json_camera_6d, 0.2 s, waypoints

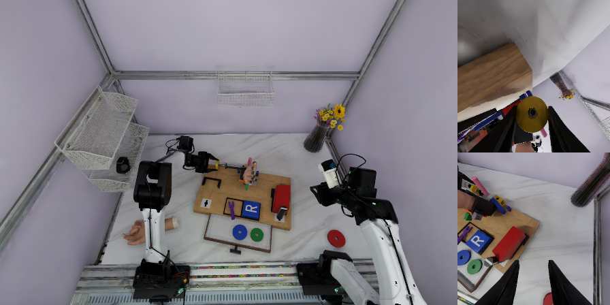R 339 131 758, -25 -8 97, 94 -25 22, 41. L -66 61 997, 80 19 57, 14 -98 12, 46. Camera 883, 1 -63 -77
{"right": {"position": [0.339, 0.131, 0.758], "rotation": [-0.221, -0.966, -0.133, 0.943, -0.246, 0.222], "gripper": 0.041}, "left": {"position": [-0.066, 0.061, 0.997], "rotation": [-0.582, 0.015, 0.813, 0.143, -0.982, 0.121], "gripper": 0.046}}

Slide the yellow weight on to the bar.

{"right": {"position": [0.339, 0.131, 0.758], "rotation": [-0.222, -0.966, -0.135, 0.943, -0.247, 0.221], "gripper": 0.042}, "left": {"position": [-0.062, 0.059, 0.996], "rotation": [-0.586, 0.020, 0.810, 0.135, -0.983, 0.122], "gripper": 0.039}}
